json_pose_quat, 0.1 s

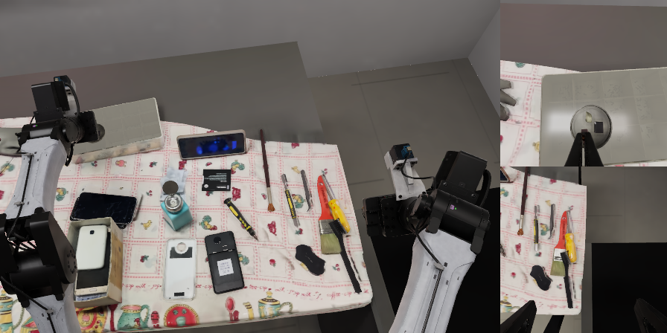R 253 -359 224, 48 0 -88, 0 -100 0, 94. L 618 253 105, 63 2 -78, 3 -100 0, 4. Camera -9 -51 958, 47 -8 -88, -16 -99 0
{"right": {"position": [0.253, -0.359, 0.224], "rotation": [0.002, -0.969, 0.001, -0.248], "gripper": 0.094}, "left": {"position": [0.618, 0.253, 0.105], "rotation": [0.006, -0.943, -0.011, -0.332], "gripper": 0.004}}

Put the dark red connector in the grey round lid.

{"right": {"rotation": [0.002, -0.969, 0.001, -0.249]}, "left": {"position": [0.618, 0.253, 0.085], "gripper": 0.000}}
